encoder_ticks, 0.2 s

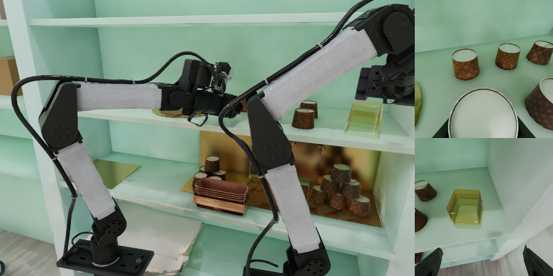R joints -82 68 105 -88 -53 -44, 161 -397 425, 85 -26 -47, -29 -96 0, 90. L joints -45 73 67 -9 -16 -5, 332 -32 347, 86 -45 -25, -46 -89 1, 52. Camera -522 -154 553, 92 21 -34, 23 -97 0
1120,2819,3240,1042,1450,1542,90,1533,2884,2811,1942,1861,1991,52

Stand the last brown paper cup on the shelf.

1120,2819,3240,1042,1450,1542,91,1537,2901,2806,1941,1875,1997,51
